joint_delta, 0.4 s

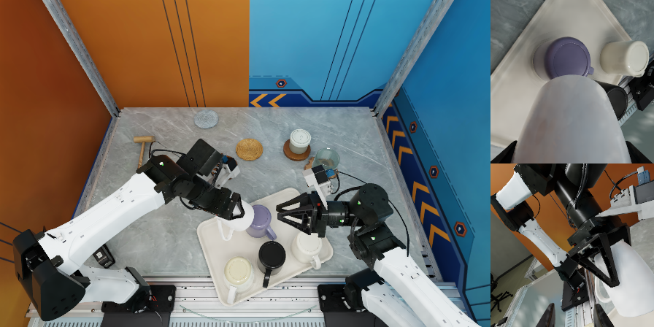R joints 20 44 24 21 -68 36, 147 -82 281, 2 100 1, 83 -2 -56, 29. L joints -42 80 73 -60 23 -19, 191 45 199, 1 -52 -85, -46 -76 46, 79. Camera -90 1 847, 55 0 -84, 0 -100 0

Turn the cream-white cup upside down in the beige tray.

R501500500501500500501 L451573555363370500460
